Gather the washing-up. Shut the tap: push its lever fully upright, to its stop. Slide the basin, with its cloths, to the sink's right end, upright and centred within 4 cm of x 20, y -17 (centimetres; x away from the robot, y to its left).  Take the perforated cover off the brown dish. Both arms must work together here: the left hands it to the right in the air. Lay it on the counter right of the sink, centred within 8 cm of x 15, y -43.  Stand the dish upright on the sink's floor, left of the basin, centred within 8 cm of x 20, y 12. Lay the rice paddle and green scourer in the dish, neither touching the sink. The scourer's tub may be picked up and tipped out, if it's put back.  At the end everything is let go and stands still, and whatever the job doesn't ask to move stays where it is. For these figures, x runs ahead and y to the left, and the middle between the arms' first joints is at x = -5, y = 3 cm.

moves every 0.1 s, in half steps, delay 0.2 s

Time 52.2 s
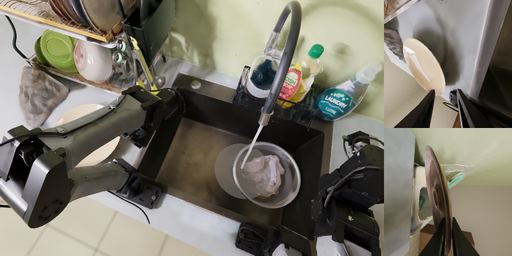C564 R617617269598521502521402500012 L447656316443581511578558475042

R488600472500524500490 L475498494513490519500
R477598477501520504490 L473494495509498518500
R470596477500518506490 L473492495504504518500
R464586477500518506490 L473492495500506519500
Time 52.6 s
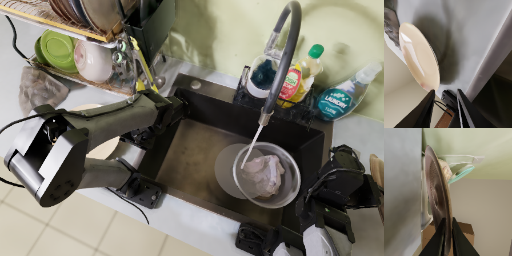C564 R615633268597523496523403498012 L447657316441580510579560487042

R459590470495518508490 L472492493500508519500
R453608470486512516506 L475492496500508517500
R451620469478504523500 L482490496498506513500
R450628467474498528514 L487490498499504509500
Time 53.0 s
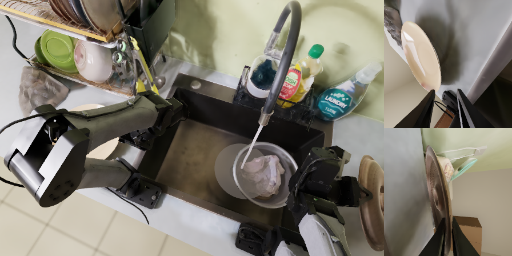C564 R611638269598519489517403484013 L445657316437577512576564487042

R452626462475498530500 L490492495498502505500
R457606458478502523507 L494496494
R464576458482504509500 L495498493
R472558459484506502506 L498498494
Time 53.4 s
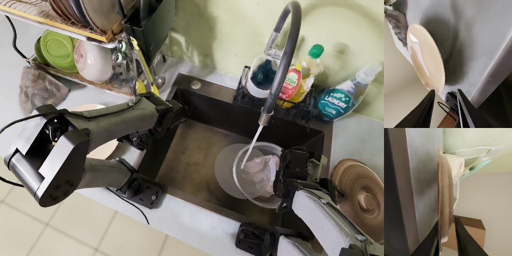C564 R605655269594532491531405490025 L444656316435575513574566486042

R478546463484504497506
R484538467483504495509
R488534472485502495506
R490528478485500495506
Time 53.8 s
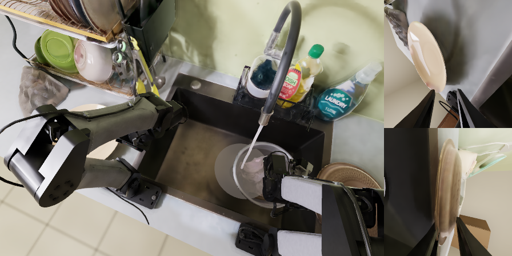C564 R601666267593535489534406490033 L444656315435575512573566485042

R492522484487498494500
R496510484487498492500
R498500484485498493500
R498496482483498495500
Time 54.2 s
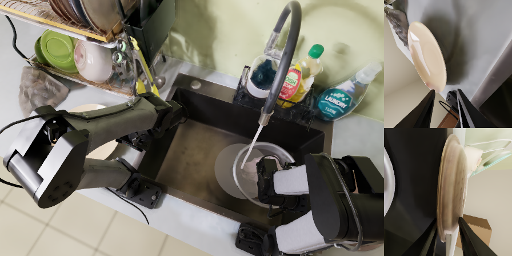C564 R600671266593535488533406490039 L444656315435575512574566486042

R498496482482498496500
R498496482482498496500
R498496482480498497500
R498496482480498499500
